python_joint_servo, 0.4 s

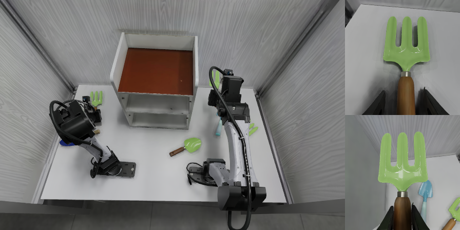R joints 2 56 63 -48 1 6, 292 -222 269, 75 1 -66, -4 -100 -6, 21. L joints 42 97 24 30 24 20, 304 413 14, 77 16 -62, 20 -98 0, 48. Camera -183 -45 904, 49 2 -87, 7 -100 2
right.servo_j([0.030, 0.981, 1.094, -0.838, 0.018, 0.099])
right.gripper.move(0.021)
left.servo_j([0.725, 1.686, 0.413, 0.518, 0.410, 0.352])
left.gripper.move(0.048)

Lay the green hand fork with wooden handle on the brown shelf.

right.servo_j([0.044, 1.054, 1.331, -0.989, -0.002, 0.130])
right.gripper.move(0.000)
left.servo_j([0.722, 1.692, 0.419, 0.518, 0.407, 0.348])
left.gripper.move(0.050)
